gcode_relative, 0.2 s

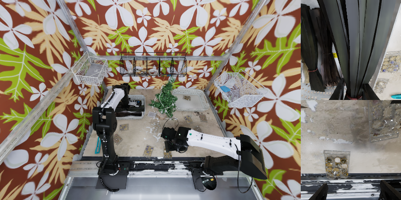R 111 -98 72, -2 -3 -100, 8 -100 3, 85. L 417 260 111, 4 1 -100, -100 -3 -4, 23. Camera -47 67 800, 63 0 -78, 0 -100 0

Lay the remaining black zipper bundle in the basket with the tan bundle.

T1 G91 G1 X-6.9 Y14.2 Z-0.7 A-0.1 B-0.2 C-1.0 S85.7
T2 G91 G1 X19.9 Y12.8 Z-12.5 A0.1 B0.3 C0.5 S0.0
